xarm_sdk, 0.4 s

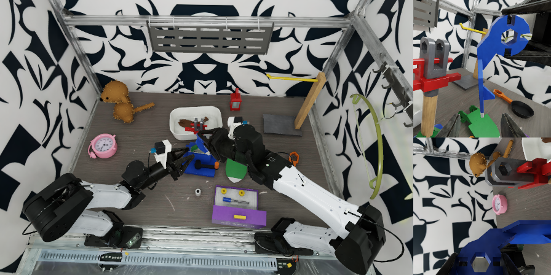R 257 -11 301, 56 77 -32, -9 -32 -94, 39. L 243 42 222, 55 -83 12, -83 -52 18, 41. Camera -169 -36 925, 56 2 -82, 4 -100 0
right.set_servo_cartesian([257.0, -11.3, 301.4, -108.6, -6.1, -33.8])
right.set_gripper_position(367)
left.set_servo_cartesian([243.4, 42.1, 221.8, 55.4, -77.5, 67.4])
left.set_gripper_position(385)

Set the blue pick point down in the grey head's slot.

right.set_servo_cartesian([258.2, -10.0, 319.5, -104.6, -6.8, -34.4])
right.set_gripper_position(0)
left.set_servo_cartesian([246.3, 45.3, 230.0, 46.4, -76.5, 77.9])
left.set_gripper_position(390)
